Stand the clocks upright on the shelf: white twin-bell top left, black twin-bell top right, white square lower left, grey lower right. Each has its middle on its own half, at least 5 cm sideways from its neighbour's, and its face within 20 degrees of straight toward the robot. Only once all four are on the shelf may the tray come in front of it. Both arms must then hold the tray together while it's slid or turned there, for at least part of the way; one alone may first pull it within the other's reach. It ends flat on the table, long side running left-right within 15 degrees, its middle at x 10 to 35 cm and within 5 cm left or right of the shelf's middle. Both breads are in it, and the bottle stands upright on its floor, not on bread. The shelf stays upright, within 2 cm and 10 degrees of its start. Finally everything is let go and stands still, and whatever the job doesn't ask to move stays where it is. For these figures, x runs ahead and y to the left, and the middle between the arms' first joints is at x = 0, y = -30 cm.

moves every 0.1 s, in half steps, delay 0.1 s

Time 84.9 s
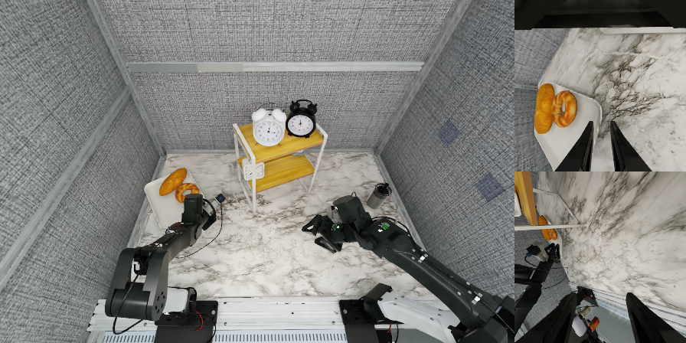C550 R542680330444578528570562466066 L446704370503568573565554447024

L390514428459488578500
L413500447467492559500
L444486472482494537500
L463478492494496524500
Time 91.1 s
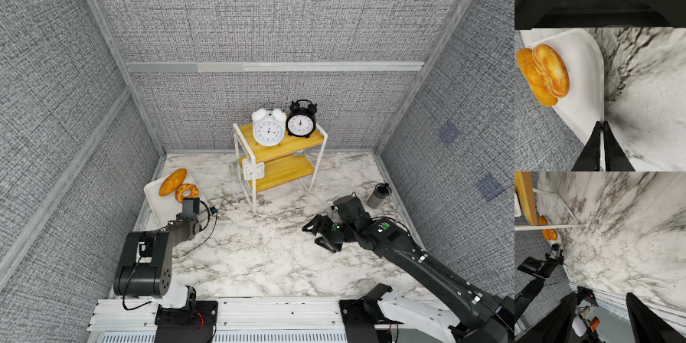C550 R542680330444578528570562466066 L426715365467577554542563435006

L499496504
L499496504
L499496504
L499496504
L499496504
L502496501
L504496499
L510498491
L515498486502496501495
L521498478
L527500475502494501495
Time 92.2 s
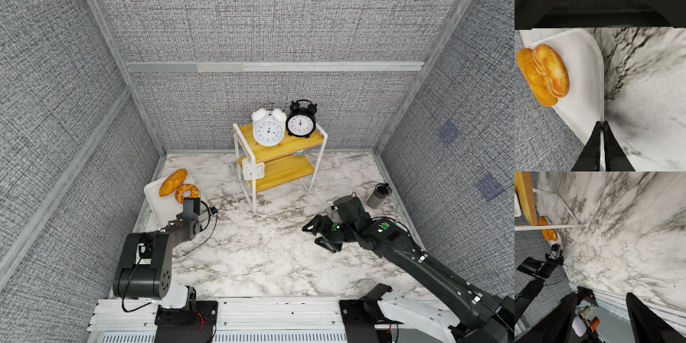C550 R542680330444578528570562466066 L427714364467578553542563435006

L528502471502492501495
L526502471502492501495
L527502467504490501495
L526502465504490501495
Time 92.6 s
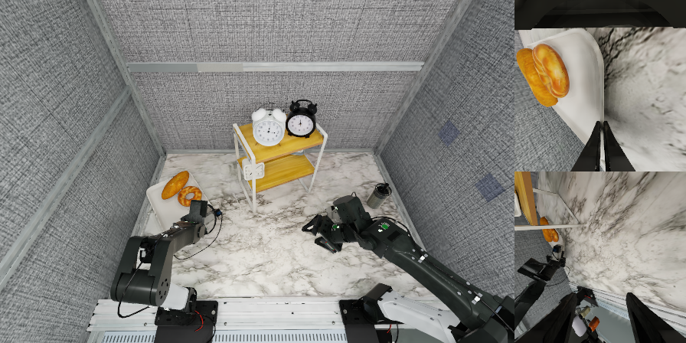C550 R542680330444578528570562466066 L431714360466578553543563435006

L528504464504488501495
L526504465502488501495
R508498500 L528502464502486501495
R517496502 L527502460502486501495
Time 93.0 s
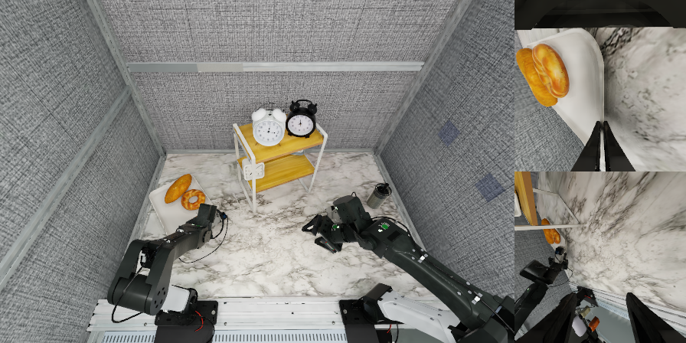C550 R542680330444578528570562466066 L437714356465578552545563436006

R538494503 L529502458502484501495
R552488502 L529504458502484501495
R557484497 L530502456502482501495
R553480491502492500500 L532502455503482503495
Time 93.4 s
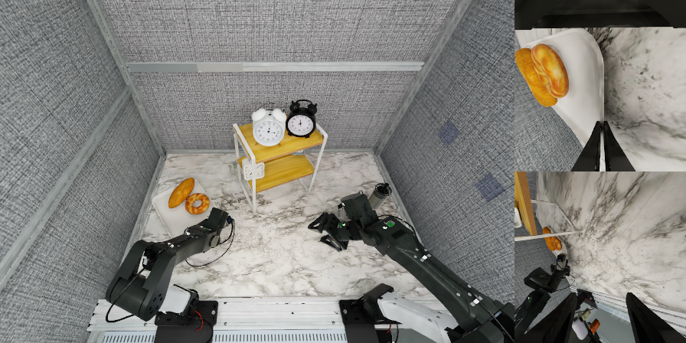C550 R549681332447579530569561462066 L444715351463578550547562438006

R536478487502488501500 L535500457503482503495
R522476489505488503500 L533500459503480503495
R505476488505488503500 L532500463505478503495
R498478490505490503500 L532500463505478503495
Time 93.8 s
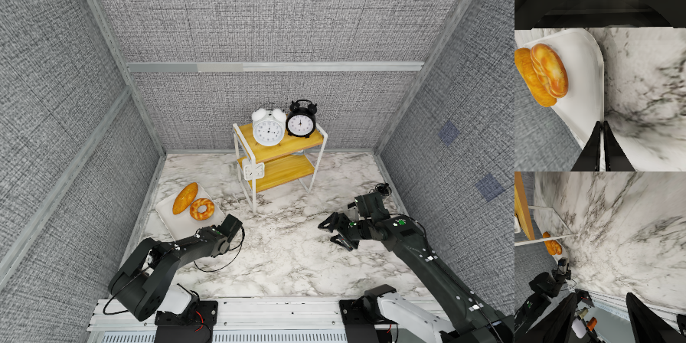C550 R556681332447580529570560462066 L451715344461579548550562439006

R494476493505492505500 L532500461505478503495
R493476498505494505500 L532498461505478505495
R494478499505496505500 L534498463505478505495
R496478501505496505500 L537498464505476505495
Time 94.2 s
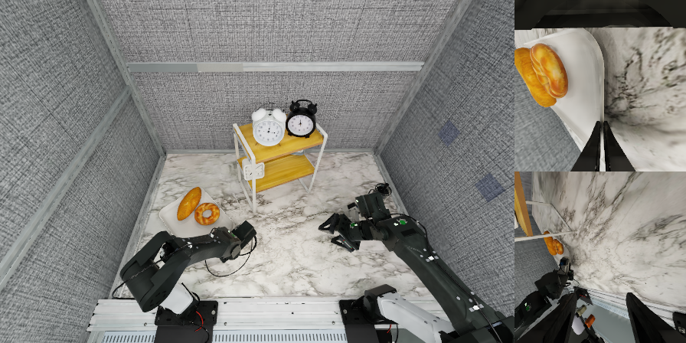C550 R556680331447580527571560463066 L459715339459579546553562442006

R496480501505498505500 L538498462505476505495
R498488500 L540498460505476505495
R498494499 L543498457505474505495
L547498456503472505495
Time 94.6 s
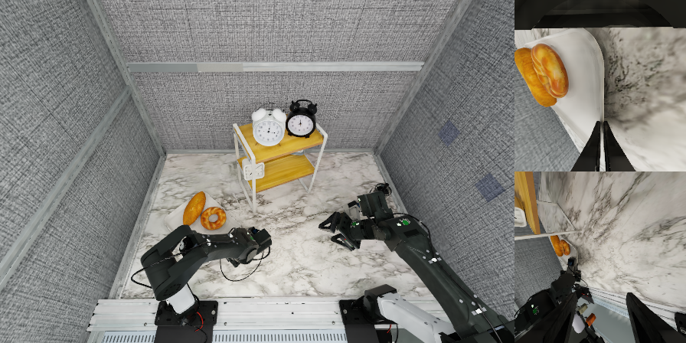C550 R556678331445578528570562466066 L469715335456578544556562446006

L549498457503472505495
L549498455503472505495
L543498457501472506495
L541500457501472506495
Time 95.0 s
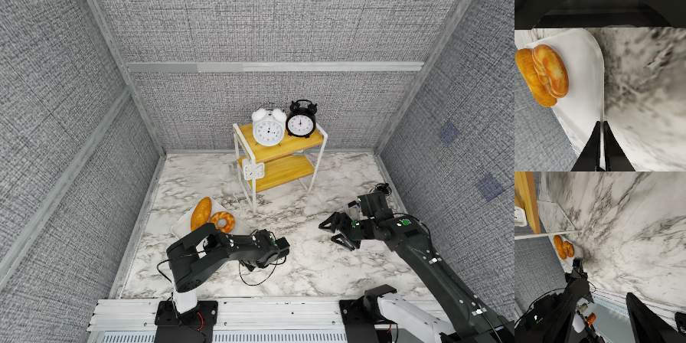C550 R556678331444578528570562466066 L481715330453578541561562451006

L534500463502472508495
L530500464502474508495
L525500467500476508495
L520500471500478508495
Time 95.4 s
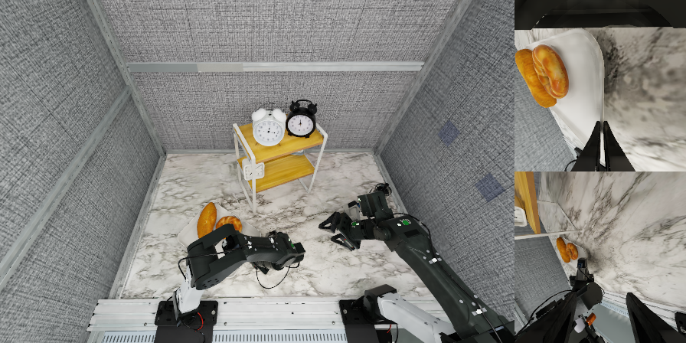C550 R556678331444578528570562466066 L491714327451579537566561456006

L514500472500480510495
L512502472500482510495
L508502475501482512495
L505502476499484513495
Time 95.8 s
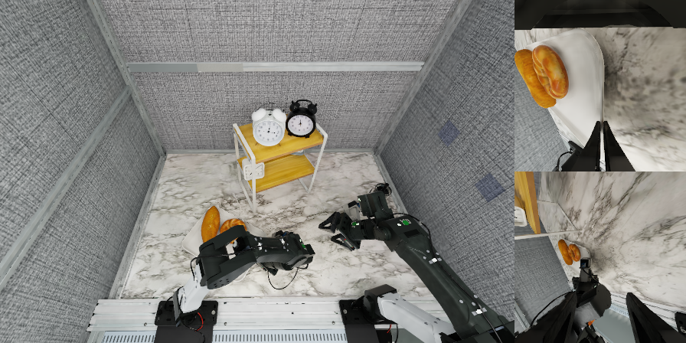C550 R556678331444578528570562466066 L497714325450579534569561460005

L499504478499486513495
L491506480499488513495
L485506479499490513507
L483504480499490513500
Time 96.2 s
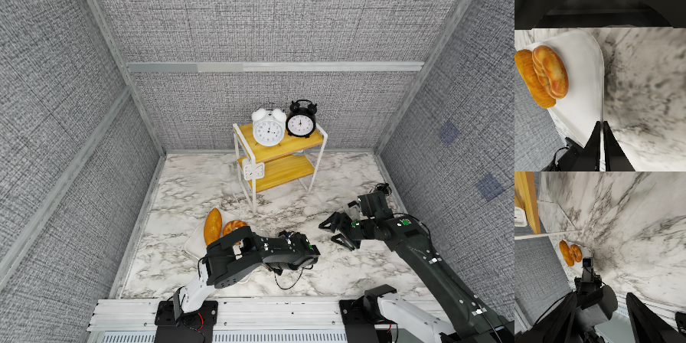C550 R556678331444578528570562466066 L501715324448579533570561463005

L483500480498492511519
L483496481498492511519
L487486479497494513512
L494478475497494513500
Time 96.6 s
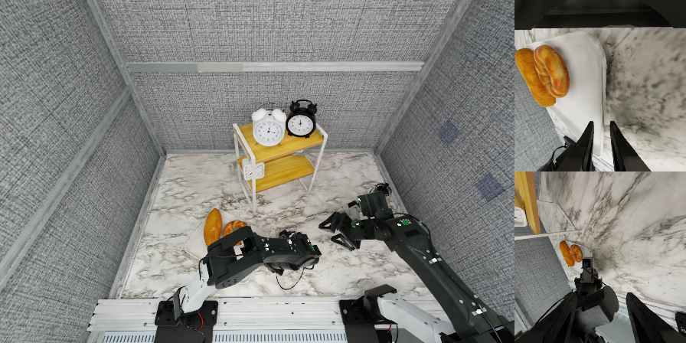C550 R556678331444578528570562465066 L502714324448579533571561465023

L500464467496496509500
L501456461494496508500
L470460468486492495500
L443462479481488482500
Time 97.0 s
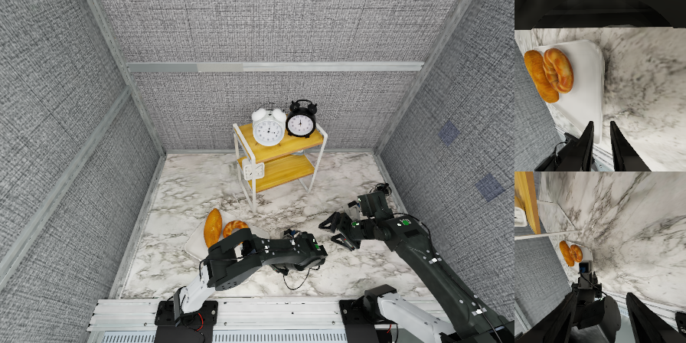C550 R556678331444578528570562465066 L505709322451580534572559465024

R492508500502496500500 L404470494468480469500
R484514500502494500500 L386484513455474457500
R451540500502488500484 L384498522444472454500
R423566496502482500484 L397504517439478451500
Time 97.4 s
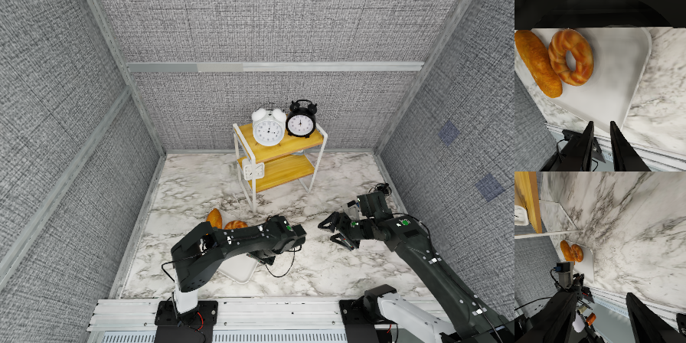C550 R554677331443577528570563468062 L490701325463591518586540469024

R395594492497484497474 L412498511438486449500
R382600498497492495482 L419492505442494446500
R369590503503504495482 L417484504448504447500
R364580506507516496491 L409480499452512446500
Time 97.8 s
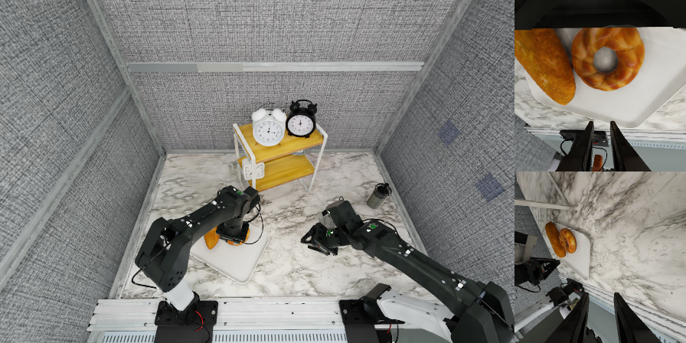C550 R537691326443580516577559476031 L471699334488599492597510479024

R366570506509528502495 L399482500456522447500
R372562508510538508500 L394486505462530443500
R404546513509538512500 L387512503466538436500
R432530517508536515500 L385534499470542429500
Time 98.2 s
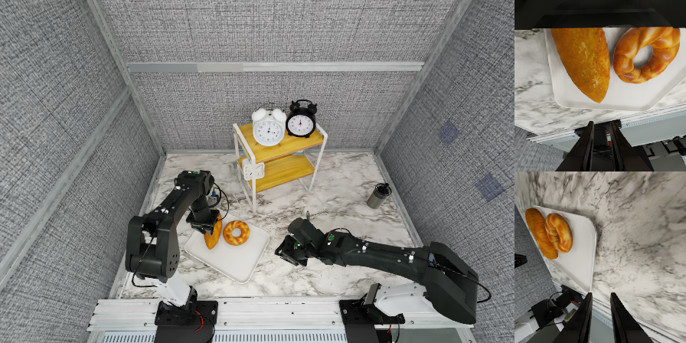C550 R515704321446582518578557474025 L450697341510597477596485478024

R464512523507528513500 L392548495485536419500
R486508520506520507500 L403550499499528412500
R499510513504512501500 L435540495511518419500
R504514507503508497500 L462530497516512428500
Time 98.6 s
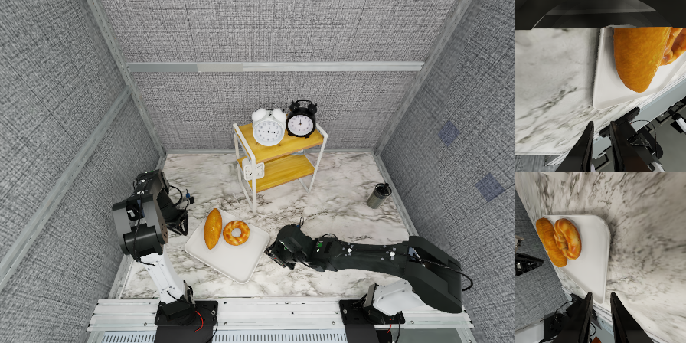C550 R508705324443578527570563467025 L426706343537588470585454472024

R507518502501504496500 L501512494512510448500
R506518501 L524500496506508464500
R506518499 L535494493500504473500
R508514498 L535494492494500477500
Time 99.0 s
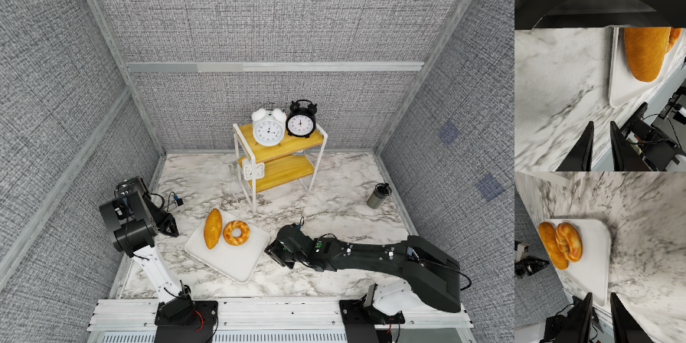C550 R508705325444578528570563466025 L419709344550582475574443463024

R505512497 L533494490493496479500
R504506499 L533494490491496480500
L527496491492496483500
L520500491493496487500
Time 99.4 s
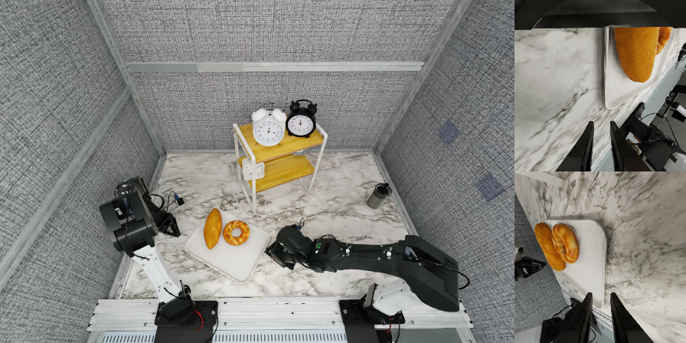C550 R509706324445578529570562465025 L421708343555580474570439463024

L513500495494498493500
L507500496
L505502495
L501504496
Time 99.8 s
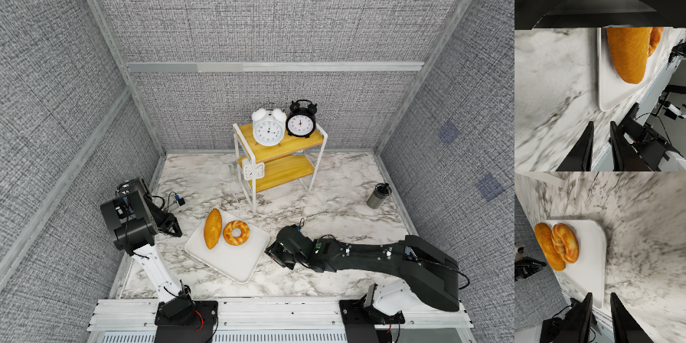C550 R509706324445578529570562465025 L423708343559576473568436465024

hold
hold
hold
hold
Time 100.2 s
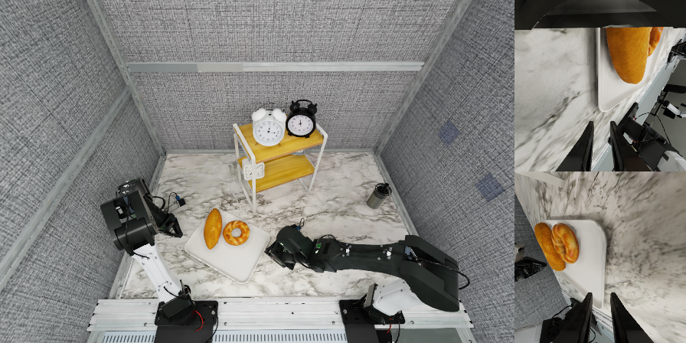C550 R509707324445578529570562465025 L424708342559576473568435466024

hold
R499506504500502500500 L501504506
R498512509 L506508509500502502500
R492522516500504500508 L516518515500504502508
R485530522500506502508 L523528517502504501508
R481526523503506503500 L526536512502502501505
R479516522503504505500 L524536506
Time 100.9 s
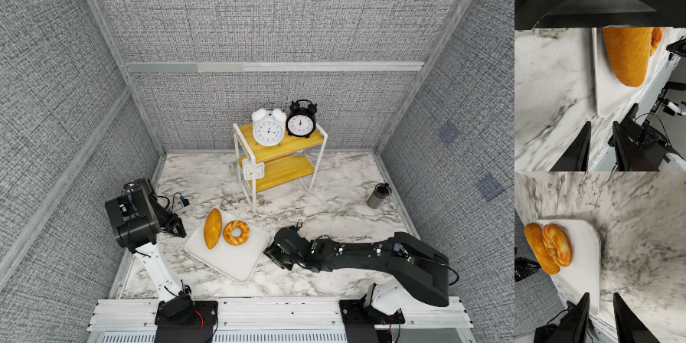C550 R508712325447580528572560464032 L427711343558576470567434464031

R482502519504504507500 L514528509
R485494516504504507500 L507520511507496502500
R489488515503504505500 L499512515507498502500
R491490514503504505500 L499508513507498502500
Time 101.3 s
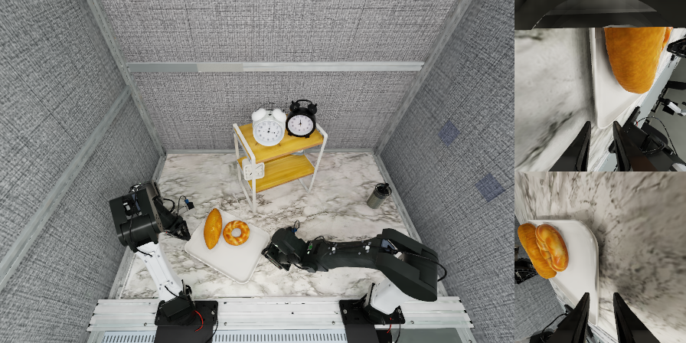C550 R506714326446580528571560465032 L430714342558575469567434465031

R491494513503504503500 L499504513504498501500
R489496515 L498504511
R489500513 L500506510
R485502514 L502510508
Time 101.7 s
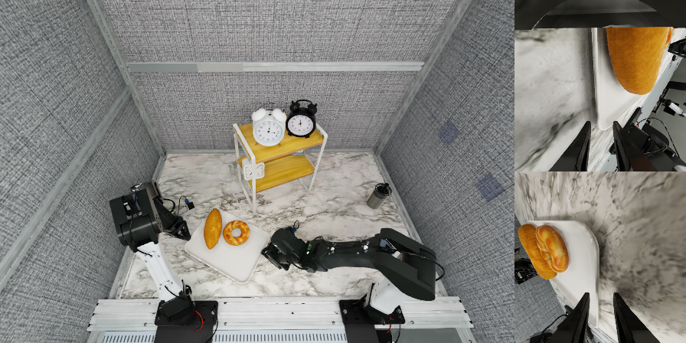C550 R506715326446580528571561465032 L430715343558576469567435464031

R485500514501504504492 L506514507504498501496
R485500514501502504492 L509518502
R490498511501502504495 L507516502504498501493
R492496510 L505512505
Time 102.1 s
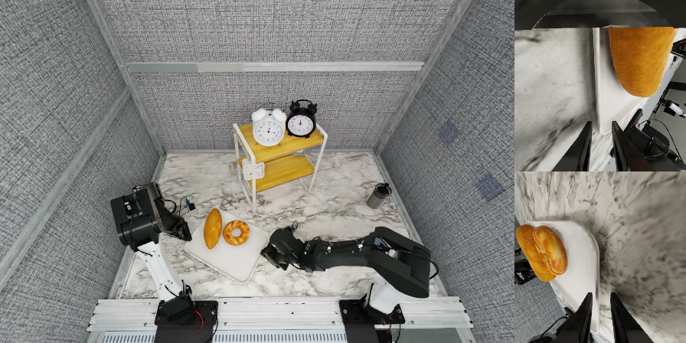C550 R504716327446579529571561464025 L431717342558576469567435465027

R494496510 L502508508
R496498507 L500504508
R496498507500502500490 L500502508
R496500507500502500490 L500502508
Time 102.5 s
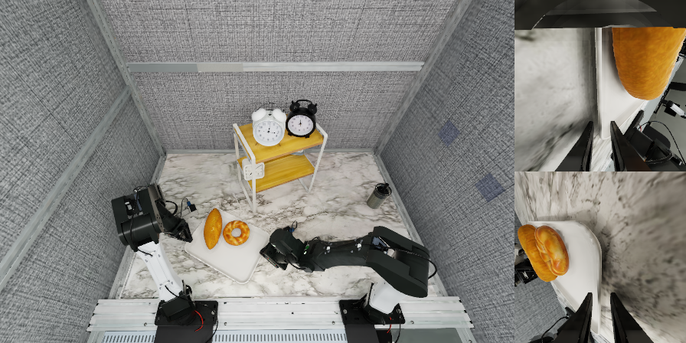C550 R504717327445579529570562465022 L431718342558576470567435464024

R496500507500502500492 L500502508502498501490
R496498507 L501504506502498500490
R498496507500502502487 L501504506502500500491
R498498507500502502488 L501504504
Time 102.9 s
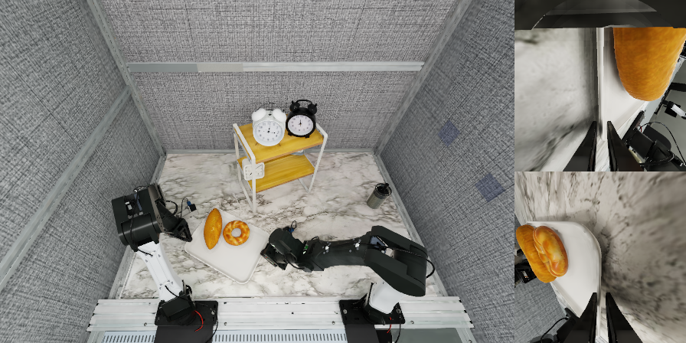C550 R503717328445578529570562465009 L431718342558576470567435464014

R503500503 L501504504502500500487
R503500503 L501504504502500500489
R503496503 L500502502502500500495
R503494503 L500500502502500500495
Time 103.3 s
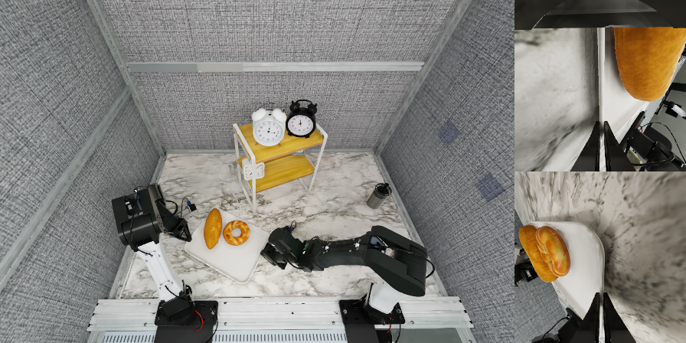C550 R503716328445578529570562465006 L431718343557577471568436464006

R503492503 L500492502502500500495
R503492503 L500486502
R503492503 L500482502
R502492501 L502476501
R502492501 L500476502
R502492501 L502476501
R502492501 L500476502
R502492501 L500476502
R502494501 L500476502
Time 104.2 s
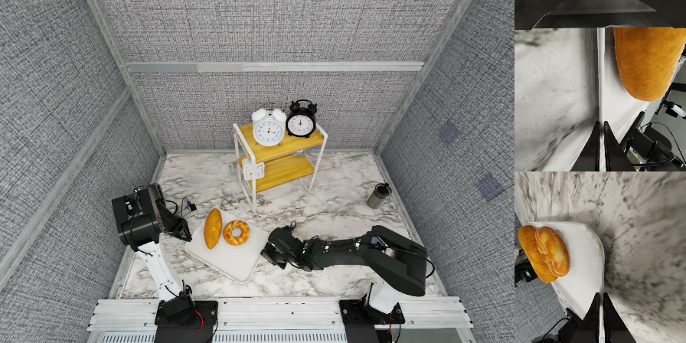C550 R503716328445579529570562464006 L431718343557576471568436464006

R500494502 L500476502
R500494502 L499476502
R499496502 L499478502
L498480500
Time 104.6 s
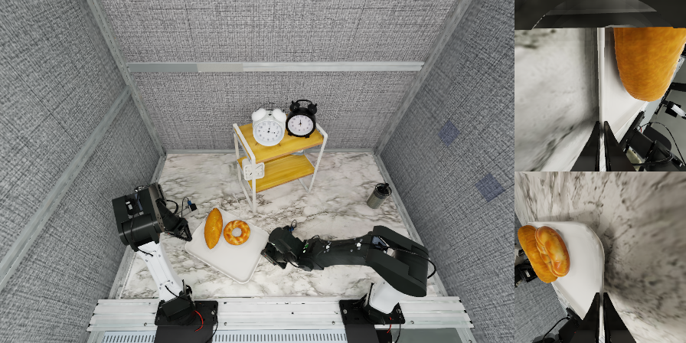C550 R503716328446579529570562464006 L432718343557576470567436464006

L500484500
L502490500
R502504500 L502494500
R502504500 L501496498
